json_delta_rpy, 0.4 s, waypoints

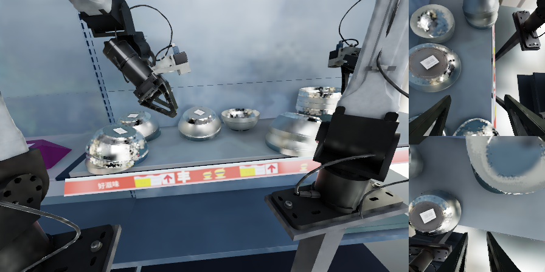R 215 -469 146, 23 9 -97, 2 -100 -8, 33. L 267 20 132, -12 -59 -80, -99 8 9, 91. Camera -171 20 244, 90 -16 -41, -20 -98 -5

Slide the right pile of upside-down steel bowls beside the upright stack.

{"right": {"position": {"x": -28.2, "y": 61.7, "z": -21.5}, "rotation": {"roll": -2.7, "pitch": -5.6, "yaw": 41.5}, "grip": 1.00}, "left": {"position": {"x": -6.1, "y": 5.7, "z": 16.6}, "rotation": {"roll": -3.0, "pitch": -2.7, "yaw": -2.9}, "grip": 1.00}}
